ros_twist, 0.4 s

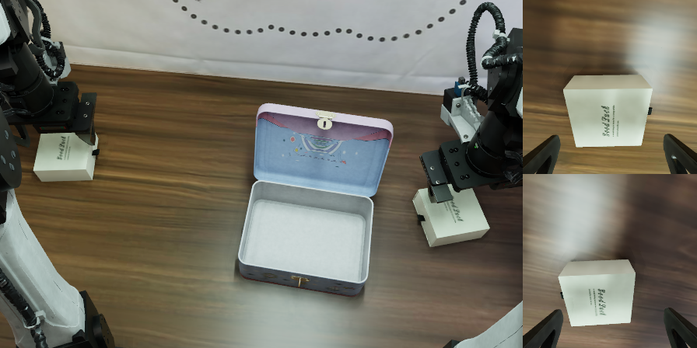R 288 -248 70, 5 -5 -100, 30 -95 6, 93. L 309 339 64, 0 -2 -100, 13 -99 2, 93. Camera -76 -3 708, 49 5 -87, 11 -99 0

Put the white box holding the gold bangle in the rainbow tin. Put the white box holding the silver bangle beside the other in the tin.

right_twist: {linear: {x: -0.001, y: -0.004, z: -0.001}, angular: {x: -0.01, y: 0.00, z: -0.01}}
right_gripper: {position: 0.094}
left_twist: {linear: {x: 0.000, y: 0.001, z: 0.001}, angular: {x: 0.01, y: 0.00, z: -0.01}}
left_gripper: {position: 0.094}
